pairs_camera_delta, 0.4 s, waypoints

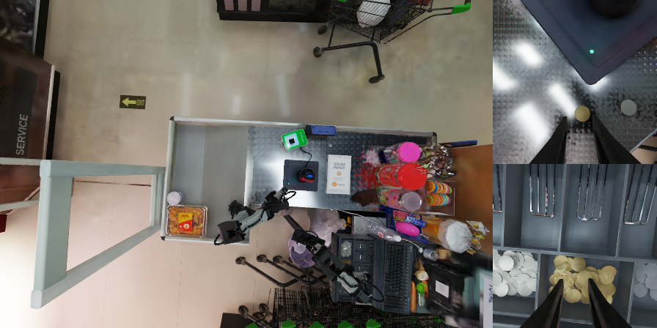R 613 633 1194, 39 2 92, 3 100 -3, 34. L 198 194 1279, 32 -34 88, 76 65 -2, 34. Camera 1308, 0 -4 -100

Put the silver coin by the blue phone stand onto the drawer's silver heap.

R: position x=-1 y=-34 z=-37 rotation rx=-0.3 ry=+0.4 rz=-1.2 grip=+1 | L: position x=-40 y=-23 z=-36 rotation rx=-1.6 ry=-1.6 rz=-4.5 grip=+1
